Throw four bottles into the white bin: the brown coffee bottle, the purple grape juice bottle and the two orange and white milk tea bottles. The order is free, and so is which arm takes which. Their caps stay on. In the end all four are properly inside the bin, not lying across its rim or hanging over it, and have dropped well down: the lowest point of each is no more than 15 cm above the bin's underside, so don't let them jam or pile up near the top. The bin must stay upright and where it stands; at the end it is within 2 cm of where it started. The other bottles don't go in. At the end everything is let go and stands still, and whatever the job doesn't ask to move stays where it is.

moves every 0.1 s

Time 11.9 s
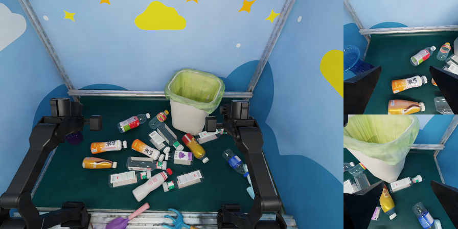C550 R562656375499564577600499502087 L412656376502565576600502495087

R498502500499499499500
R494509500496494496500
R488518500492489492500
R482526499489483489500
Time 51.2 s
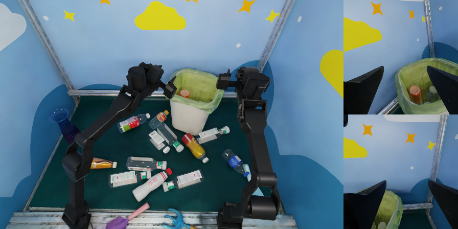C550 R573610403509501600600500491079 L500621414559505580576529442078

L462537515496494520500
L455546513493495524500
L446551509492495527500
L439557504490496529500
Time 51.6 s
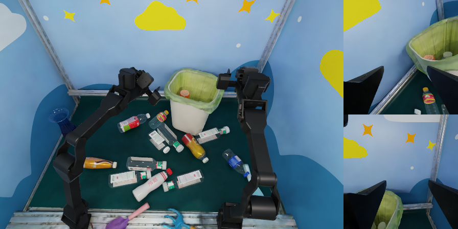C550 R573610403509501600600500491079 L480640419548531582567548443078

L432561497488497530500
L428563489485499530500
L427564479482502530500
L427561468480504527500
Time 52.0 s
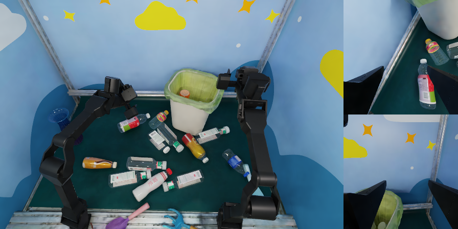C550 R573610403509501600600500491079 L451665413528563572543559431078

L428559459479506525500
L432555451478508522500
L439550443477510518500
L446544438476511514500
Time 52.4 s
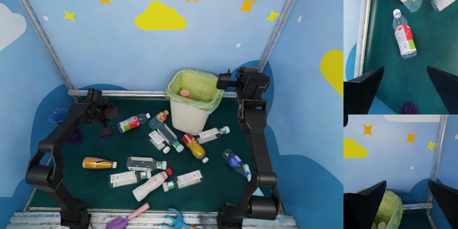C550 R573610403509501600600500491079 L424685393514588546519543412078

L455538436477511511500
L463532437478511507500
L472525439480511504500
L478519445482509501500
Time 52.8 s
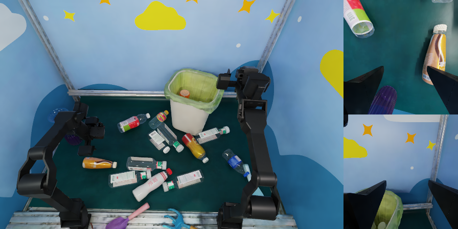C550 R573610403509501600600500491079 L410696371510597520503520402078

L484515452485508500500
L489510461489507499500
L494507471492505499500
L497504483495503499500
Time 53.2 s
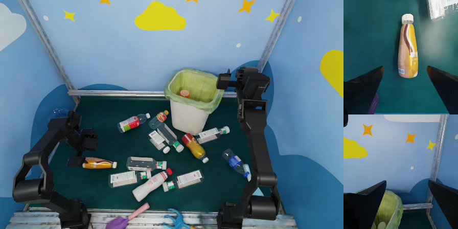C550 R573610403509501600600500491079 L405701355511599502494502400078

L499501494
hold
hold
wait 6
L500506501
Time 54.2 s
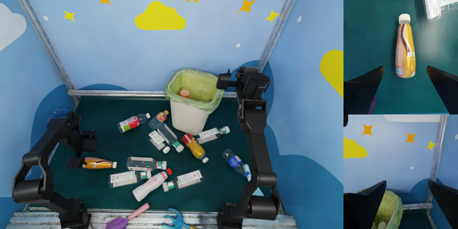C550 R573610403509501600600500491079 L405701354512599501493502400078

L500521501500499500500
L499537501
L500545499500498500500
L500542497
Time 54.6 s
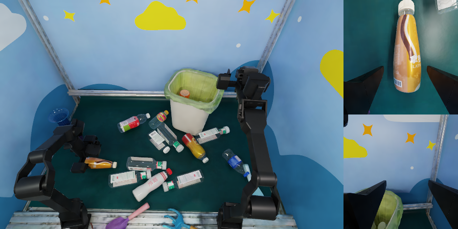C550 R573610403509501600600500491079 L405715354512599501494502400078

L500528496500498500500
L500512498
L500503500
hold
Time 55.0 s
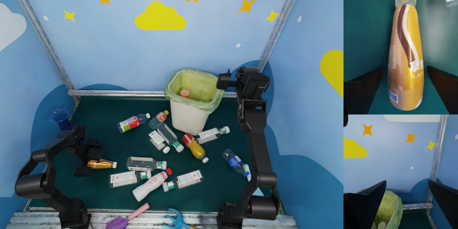C550 R573610403509501600600500491079 L405720353512599501495502400078

hold
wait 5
L500499500500500500460
L501500500499500500460
L500500500500500500460
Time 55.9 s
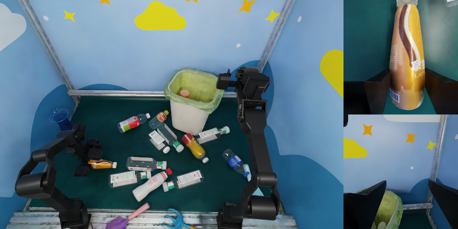C550 R573610403509501600600500491079 L405720353512599501496502400043

L500499500500500500460
L500498500500500500460
L500498500500500500460
L502486500500501500460
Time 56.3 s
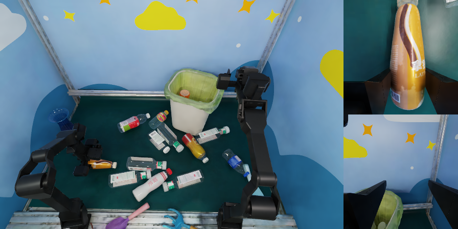C550 R573610403509501600600500491079 L405719353512599501496502400043

L504473502
L510458509504498501490
L517450514509496501490
L524449520514492500490
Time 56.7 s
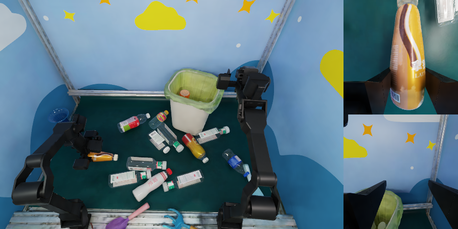C550 R573610403509501600600500491079 L410702357511599509499510400042

L528452522516489499490
L532456525516488496490
L533458527516489494490
L532461527515489492490
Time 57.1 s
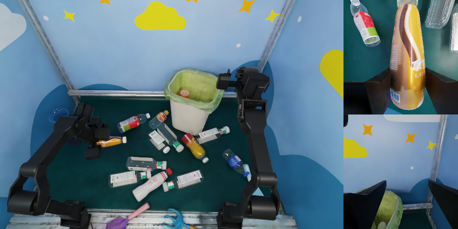C550 R573610403509501600600500491079 L423685367513594532515530406042

L532463527515489491490
L532465527514489489490
L532466527513490488490
L531468525512490486490
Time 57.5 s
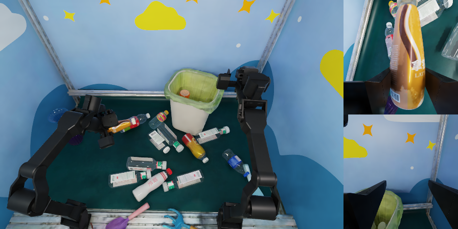C550 R573610403509501600600500491079 L434673376520585549532542415042

L531470525512490486490
L529470525511490485490
L529471525510491484490
L529472524508492483490
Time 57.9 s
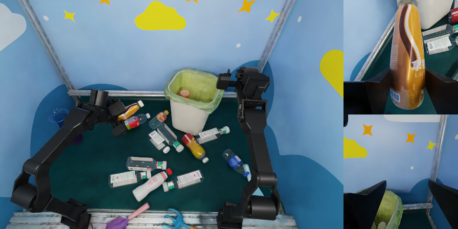C550 R573610403509501600600500491079 L448661387529570566554545429042

L529472523508492482490
L527473523508493482490
L527475523507493482490
L527473523507494481490
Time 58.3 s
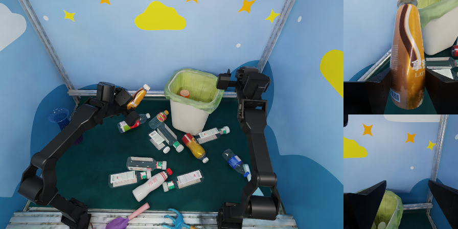C550 R573610403509501600600500491079 L460651396538554575571535439042

L527474522506494481490
L527474522506495481490
L527474521506496481490
L526475521505496480490
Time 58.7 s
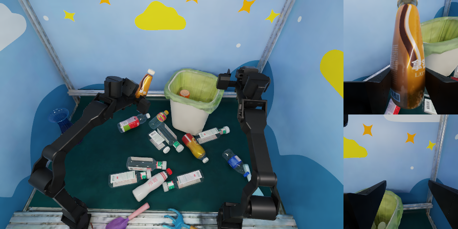C550 R573610403509501600600500491079 L471641405545537581582519446042

L525475521504496480490
L522479519503497482490
L519481515503498484490
L511490508502500492490
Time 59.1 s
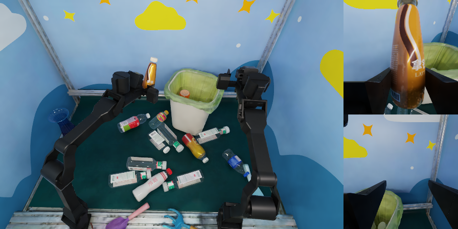C550 R573610403509501600600500491079 L480633412548524584587502450042

L503495503
hold
hold
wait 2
L507499502501500499490
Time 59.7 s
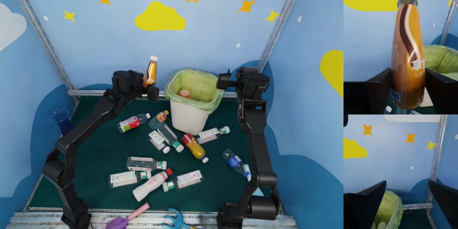C550 R573610403509501600600500491079 L480633412549523584587501450042

L524495508505503497490
L546493514509507495490
L567493516512509493490
L579494512514510490490
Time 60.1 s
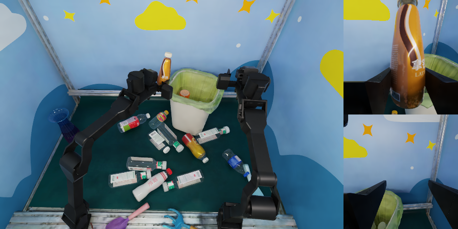C550 R573610403509501600600500491079 L501631417558508581582501442042

L583499505514511489490
L578502497514511489490
L569504491513510490490
L554506488509508492490
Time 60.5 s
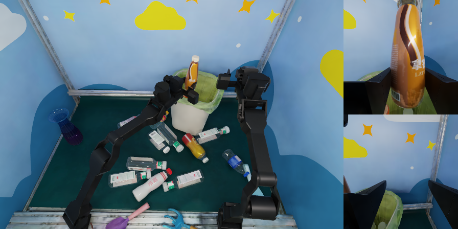C550 R573610403509501600600500491079 L531633415568485572572501431042

L532505491506505494490
L511501496503502497490
hold
hold
